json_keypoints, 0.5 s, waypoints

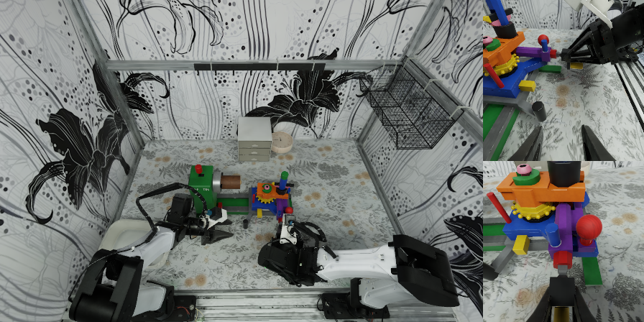R 211 -86 96, 87 0 -50, -4 -100 -7, 22. L 214 100 120, 8 -93 -36, -100 -8 0, 38. Camera -125 60 884, 64 -1 -77, -1 -100 0
{"right": {"points": [107.3, -86.0, 155.7, 212.3, -65.7, 97.4, 210.5, -107.0, 94.6]}, "left": {"points": [204.3, 211.8, 163.1, 184.8, 97.9, 119.6, 242.6, 102.8, 119.6]}}

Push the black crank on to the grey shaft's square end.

{"right": {"points": [116.9, -86.1, 154.8, 221.4, -73.0, 95.9, 220.4, -99.7, 94.1]}, "left": {"points": [204.2, 211.8, 163.0, 185.0, 97.9, 119.7, 242.0, 102.7, 119.6]}}
